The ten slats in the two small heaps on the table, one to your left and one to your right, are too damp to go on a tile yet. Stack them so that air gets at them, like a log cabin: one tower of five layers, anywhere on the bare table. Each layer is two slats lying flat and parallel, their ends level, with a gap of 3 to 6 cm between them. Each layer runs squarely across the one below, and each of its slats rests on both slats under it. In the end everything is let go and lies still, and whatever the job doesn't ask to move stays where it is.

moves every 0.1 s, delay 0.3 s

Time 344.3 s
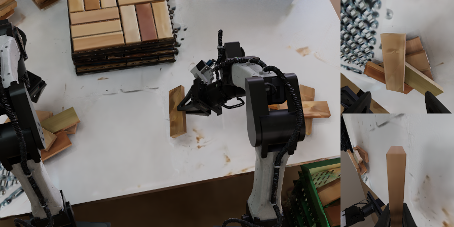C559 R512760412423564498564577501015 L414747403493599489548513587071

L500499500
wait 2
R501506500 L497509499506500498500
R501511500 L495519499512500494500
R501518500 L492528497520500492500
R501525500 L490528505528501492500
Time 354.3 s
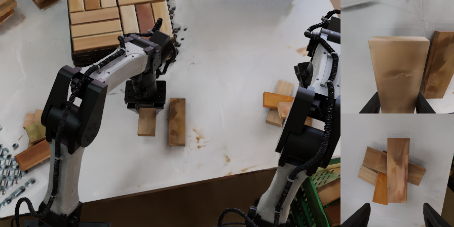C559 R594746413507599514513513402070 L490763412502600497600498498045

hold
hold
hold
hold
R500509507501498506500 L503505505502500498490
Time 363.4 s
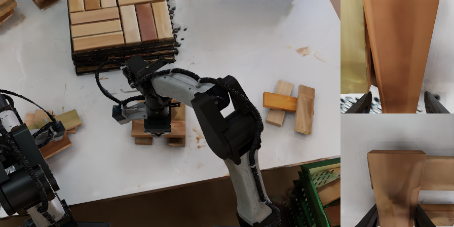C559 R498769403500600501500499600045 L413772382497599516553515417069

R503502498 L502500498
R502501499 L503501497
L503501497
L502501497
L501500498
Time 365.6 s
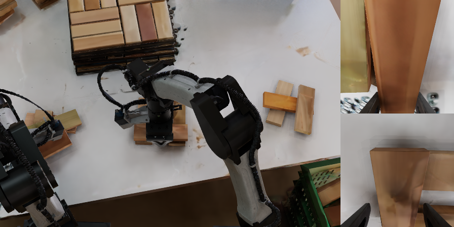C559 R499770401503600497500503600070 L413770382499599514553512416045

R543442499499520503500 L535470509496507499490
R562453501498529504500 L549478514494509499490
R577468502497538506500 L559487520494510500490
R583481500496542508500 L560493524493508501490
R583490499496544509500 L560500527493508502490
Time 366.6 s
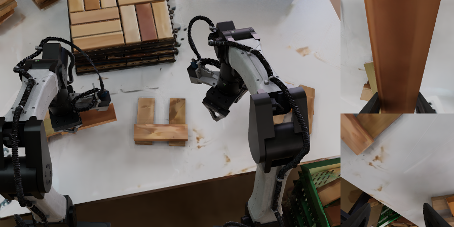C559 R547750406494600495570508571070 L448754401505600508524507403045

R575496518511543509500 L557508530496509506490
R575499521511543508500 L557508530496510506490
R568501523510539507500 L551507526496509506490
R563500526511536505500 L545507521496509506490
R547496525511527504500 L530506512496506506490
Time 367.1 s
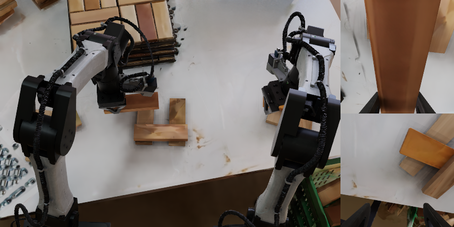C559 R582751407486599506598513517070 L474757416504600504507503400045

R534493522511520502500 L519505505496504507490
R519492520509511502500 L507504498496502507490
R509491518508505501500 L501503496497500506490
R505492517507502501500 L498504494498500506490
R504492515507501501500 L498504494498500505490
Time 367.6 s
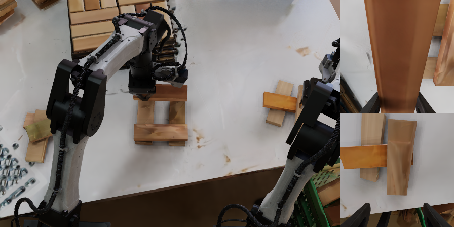C559 R600753409486598515597516482070 L489758425503600501497501400045

R504492514507501500500 L498504496499500505490
R504492514507501500500 L499504496499500505490
R504493512506501500500 L499504497499500504490
R503495508504500500500 L500503498
R502497504
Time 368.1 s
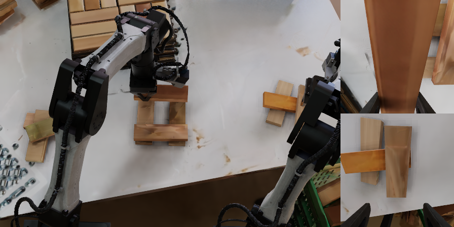C559 R600753411486597517597518481070 L488759424501600500497500400045

hold
hold
hold
hold
hold
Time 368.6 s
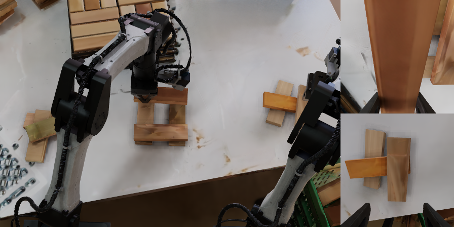C559 R601751414485597521596519481070 L488759423498600499497499400045

R502508506499501500500 L503505506503498498490
R503516512497502500500 L507510512506497497490
R502526519496503500500 L508517514507495497490
R500532521495503500500 L508523514508495497490
R494533515493501500500 L503528504503496499490
R491531509492499500500 L499529496500498500490
R491526503493499500500 L498525495498499501490
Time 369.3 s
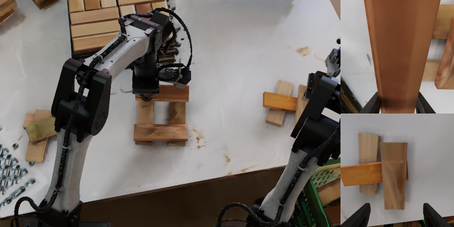C559 R603758417483597518595520478070 L490761425500600503500503400045

R493521500493499500500 L497522495498499501490
R495515500495499499500 L499517497
R496512499495499499500 L498514496499500500490
R496507499497499498500 L499511498
R497504499497499498500 L500508500
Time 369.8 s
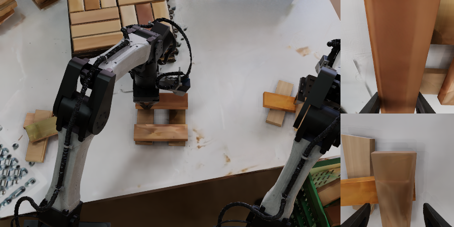C559 R600769420480597512595523477070 L489769423498600499502500400045

R498502499497499497500 L500508500
R497502498497499498500 L500508500
R497502498497499498500 L500508500
R497502498497499498500 L500507500
R497502498497499498500 L501504501
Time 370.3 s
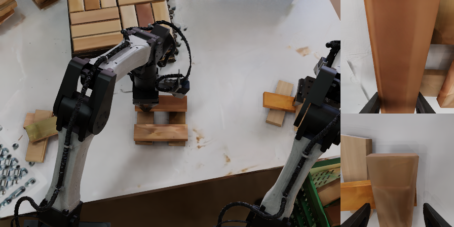C559 R600770420479597511595523477070 L488770423498600499503499400045

R498502497 L501502501
R500501497
R501501497
R500500497
R499500498
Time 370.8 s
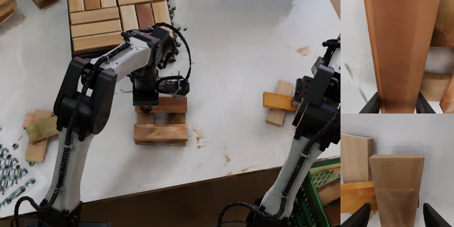C559 R599770421482598509596520478070 L488771423498600500502500400045

R499500498
R499500498
R499500498
R499500498
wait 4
R500500500500500500460 L500500499500500500526
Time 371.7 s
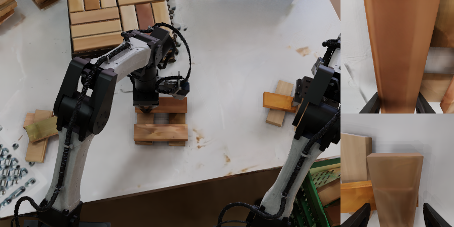C559 R599771420482598508596520478070 L488771423498600499502500400045

R500500500500500500460 L500500499500500500526
R500500500500500500460 L500500500500500500523
R500500500500500500460
R500500500500500500460
R500500500500500500460
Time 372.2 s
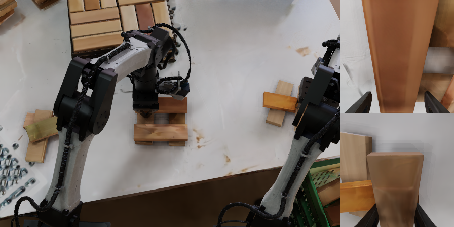C559 R599771420482598508595520478045 L488772422498600499502499400069

R500491500 L500488501
R500483500 L500478501
R500468500 L500461501
R501457501 L501444501
R491451499 L494437497502498500500
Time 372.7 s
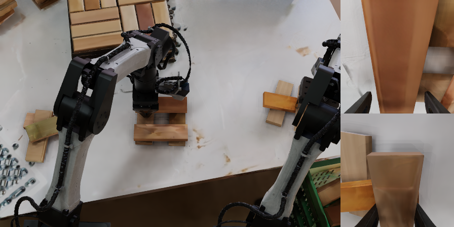C559 R599770420481598507595520478045 L488771422497600499502499400069

R480449497501499498490 L485436490502497501500
R456454493500497497490 L468445480505493502500
R437457494501495495490 L456452477508490502500
R422467492502494494490 L442466476512486503500
R416480487500495494490 L436479480514484504500
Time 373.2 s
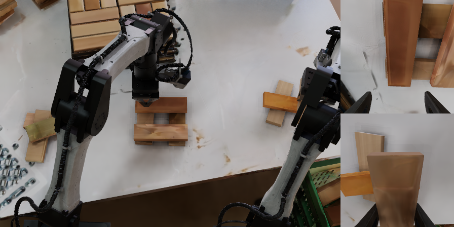C559 R595759420481598505595520478045 L488756422498600501503501400069

R418490487500497493490 L436489485517483505500
R421494492502499492490 L440492490519483505500
R423496496504500491490 L440493493521483506500
R423496500506500492490 L440493495522484506500
R424497501507501492490 L439494495522484507500
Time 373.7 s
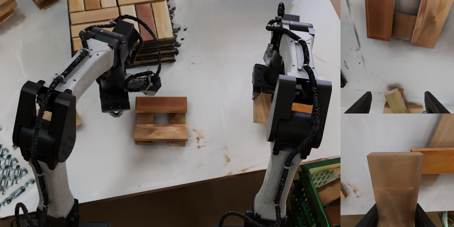C559 R559753415486599497599514491045 L465751408494600507519508402069

R424499501507501493490 L439494495521484508500
R430501503506502494490 L443494496519486509500
R435502507506502494490 L447493498518488509500
R453503508505503495490 L458492501516491508500
R468501506504503496490 L467491504514494508500
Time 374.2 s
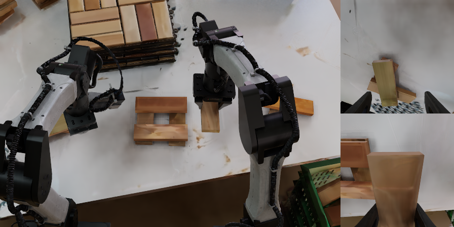C559 R525754411496600496600504500045 L443753398485597521538525411069

R486498505504504497490 L479489508511497506500
R497496506503503498490 L486489510509498505500
R502496505503502498490 L490489510508498505500
R502496505502502498490 L491489508507498504500
R502497504502501498490 L491489507506498504500
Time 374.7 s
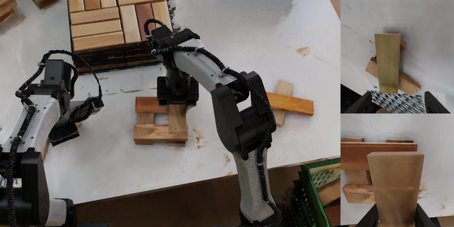C559 R510756412499600498600501500045 L433754396479594527543534416069

R502497504 L491490507506498504500
R502498503 L492491506506498503500
R501498502 L494493504504499503500
R501498501 L497496502
hold
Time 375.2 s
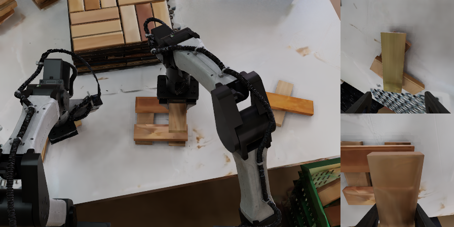C559 R511756412500600500600500498045 L432753398477592531543538418069

hold
hold
hold
R496505507504500502490 L499505512502502500500
R492510513507500504490 L496509525504504501500
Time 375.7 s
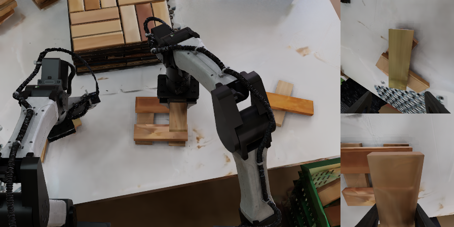C559 R511755413501600500600499498045 L431751398475591533542541419069

R491516515508500505490 L493518531503505501500
R491523515509500505490 L490527532502505501500
R496525506505500503490 L491534518496503500500
R500525499501500501490 L493538505492501499500
R501521496500500500490 L496535498490500498500
R501520496499500499490 L497531495490499497500
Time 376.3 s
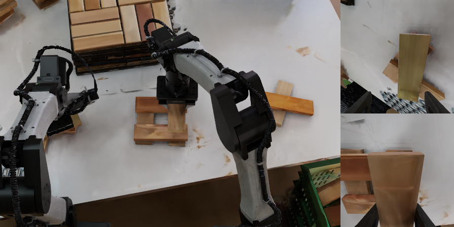C559 R510761414499600504600502498045 L427758406473590535539543418069

R501518497 L499523495492499497500
R501515497499500499490 L500519495493499497500
R500513498 L501513496495500497500
R499511499 L502510497496500497500
R499510499 L502508498497500497500
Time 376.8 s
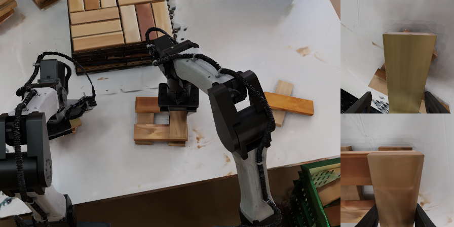C559 R511765412500600502600500498045 L425767405473593525540535415069

R499509500 L503507498498500497500
R499509500 L503507498497501497500
R499509500 L503508498497501497500
R499508499 L503507498497500498500
R499505500 L503504499
R498502501 L503501500
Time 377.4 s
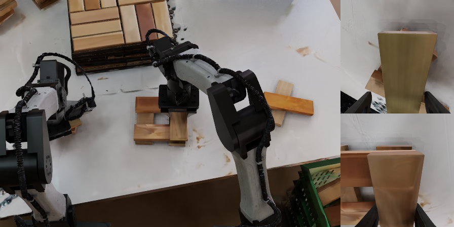C559 R511766412501600501600499498045 L425768404473593523540533414069

R498500501 L502500500
hold
hold
hold
R499500500500500501526 L501499500500500500460
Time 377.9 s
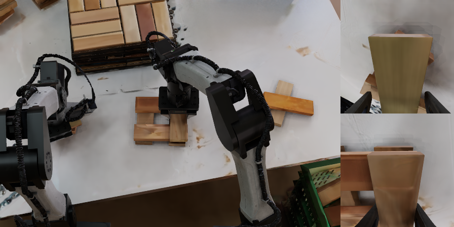C559 R511768412500600502600500498045 L425770404474594522540531414069

R499500500500500501526 L501499501500500500460
R500500500500500501524 L501499501501500500460
L500499501501500500460
L500499501501500500460
L500499500501500500460
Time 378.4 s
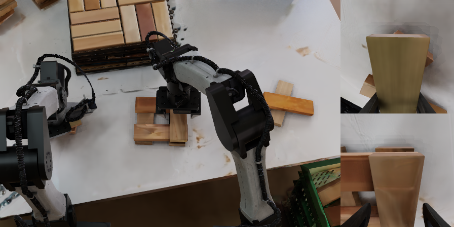C559 R511768413500600502600500498070 L425770404475594522540531414046

hold
R500490499 L500491500
R500481499 L500483500
R500466499 L500470501
R499452500 L500457502
R511444501501494500500 L508451502501495499490
R524442499501488499500 L517453499499491498490
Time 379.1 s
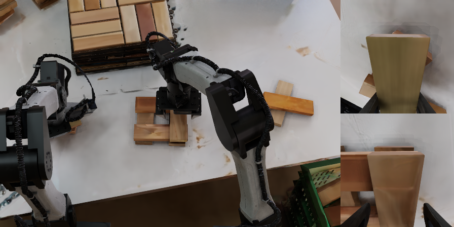C559 R511767412501600501600499498070 L425768404475594521540530413046

R551450499502475497500 L537465496496481495490
R573456503504464497500 L551476493493473494490
R589469506506454496500 L560490492491464493490
R595482504506446495500 L561501491490458492490
R592492506508440495500 L560506489491454492490
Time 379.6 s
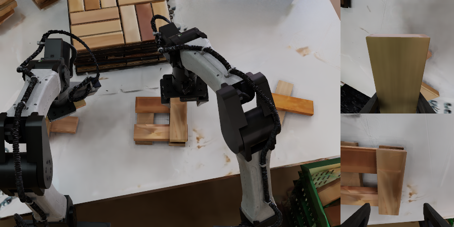C559 R520752415499600504599500513070 L436751409478595523550531419046

R588496512511437497500 L560506491493453492490
R584496517513435499500 L562506493494453491490
R582495519514433501500 L564507495495453490490
R576495520514435503500 L561508495496455490490
R572498519513436504500 L559508495497457491490
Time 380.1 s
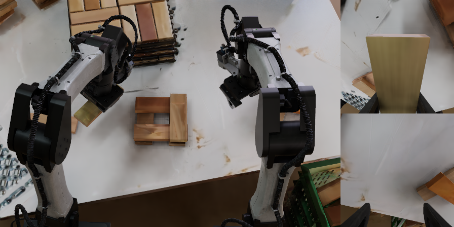C559 R561752416500600507577496564070 L464753411483598506584518448046

R555499520511446504500 L545506494497465493490
R536498515509456504500 L533504495497472495490
R512495508507469504500 L516502495497481498490
R497492504504480505500 L506501496498488500490
R493493501502488505500 L501501495498494501490
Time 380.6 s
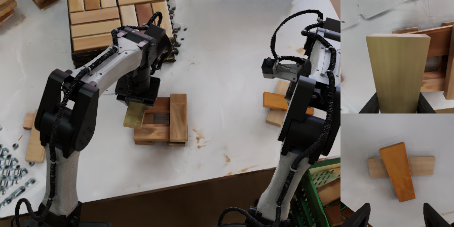C559 R591754421492599515528488595070 L486756412495600501599505489046

R494493500501493504500 L500501495497497502490
R495495500500495504500 L500501495497499502490
R495495499500497504500 L500501495497500502490
R496496499500498504500 L500501496
R497498498 L499500497
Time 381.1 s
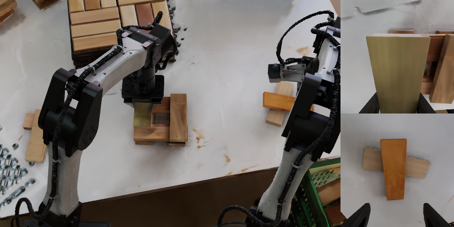C559 R591753422488598516512485598070 L488756412496600500600504500046

L499500498
hold
hold
hold
hold
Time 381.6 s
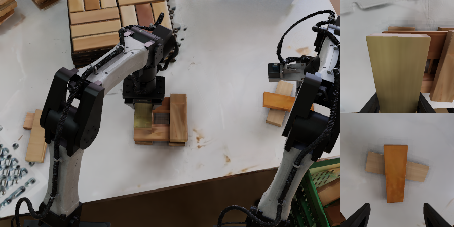C559 R590752422484597516511486598070 L488756411495600498600505499046

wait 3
R504508507501501499500 L505505507503500498490
R506516513502502498500 L510510512505501497490
R506527516502502498500 L512517514507501496490
R506533519502503497500 L513522515507501495490
R500536511499502498500 L506526505503500497490
R493539501495501500500 L499528497499500500490
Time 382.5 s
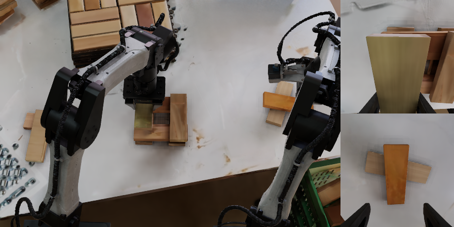C559 R590756423484598515511487599070 L489758413496600500600504499046

R491535496494500501500 L497525494497500501490
R490530496494500500500 L497521494
R491522498496499499500 L498516496498500500490
R492518498497500499500 L498513496
R495514498 L499510498
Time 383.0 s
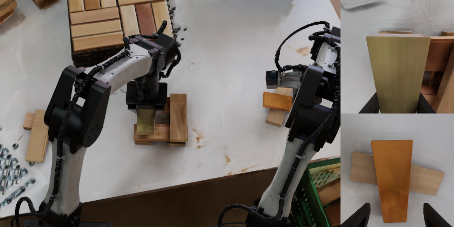C559 R590767424481598510512492599070 L489765412495600498600505498046

R496511498 L499509498
R496509498 L499508499
R496509498 L499507499
R496509498 L499507499
R497508498 L499507499
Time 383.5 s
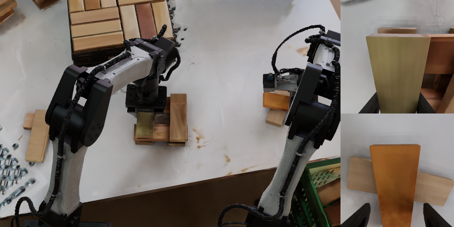C559 R589770424481598509512494599070 L489767411494600497600506498046

R498506499 L500505500
R500504500 L500502501
R501502500 L500500502
R501502499
hold
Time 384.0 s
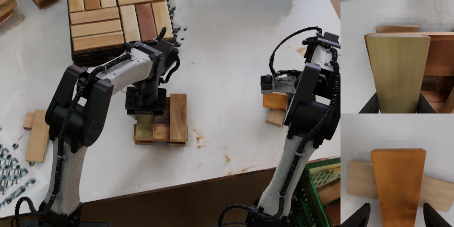C559 R588772424481598508512494599070 L489768411495600497600505498046

hold
hold
R500500499499499500460 L500499500500500501525
R499500499499499500460 L500499500500500501525
R499500499499499500460 L500499500500500500522
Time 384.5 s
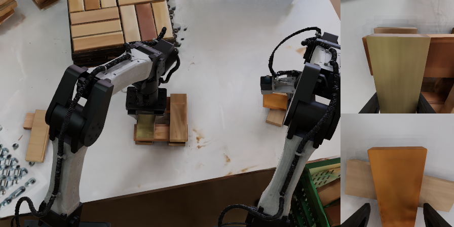C559 R588772424483598508512494599070 L489769411495600497600504498046

R499499499499500501460
R499499500500500501460
R499499500500500501460
R499489500 L500491500
R499478500 L500483500
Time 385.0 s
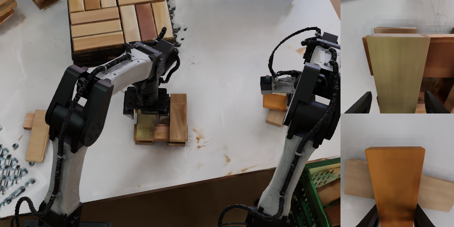C559 R588772424483598508512494599043 L489769411495600497600504498069

R499460500 L500469500
R500444501 L500456500
R489437497501499500490 L491450497501500500500
R478434491500499499490 L482449492502500501500
R454442482499498498490 L462456485504501502500
R438447478500499496490 L447462485507502502500
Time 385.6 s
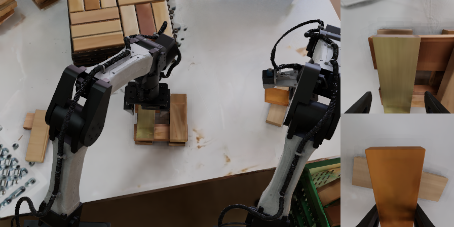C559 R589763426482598507512495599043 L490762412496600498600504498069

R425461474500500495490 L431476482509502503500
R419475469499501494490 L425486482510503504500
R420486470499503494490 L426494487513505504500
R422491474500504493490 L429496493515506503500
R424492480503506493490 L430498496517507503500
